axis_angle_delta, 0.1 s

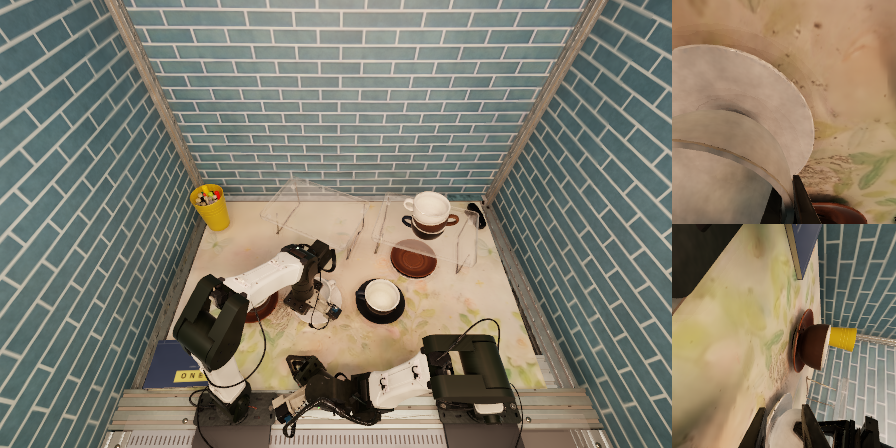R 95 165 74, 57 72 -40, 25 32 91, 27. L 250 142 67, 0 2 -100, -86 52 1, 7. Camera -132 57 892, 65 -1 -76, -1 -100 0

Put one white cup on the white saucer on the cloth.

right position: 0.0 0.0 0.0; gripper: 2.8
left position: 0.0 -0.5 0.0; rotation: -0.95 -0.01 0.31 1.6; gripper: 0.0
